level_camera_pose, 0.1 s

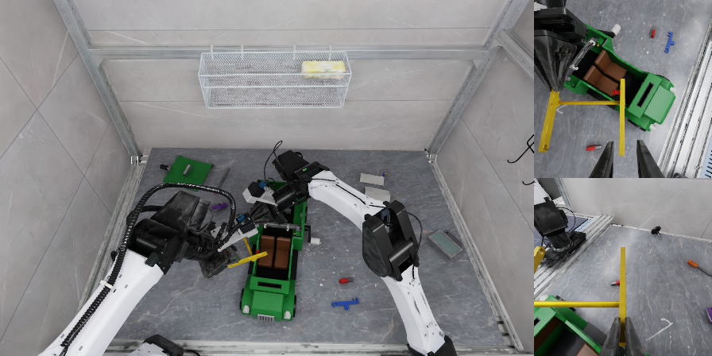R -52 733 445, -83 40 -39, -40 6 91, 6. L -78 663 314, 52 82 24, 41 0 -91, 23. Camera 899, 0 78 63, 100 0 0
R487683361417540461460506591006 L480666329552582524541500409023

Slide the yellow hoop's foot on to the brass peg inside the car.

R486677361415536461457498590000 L480666329552582524541500409024
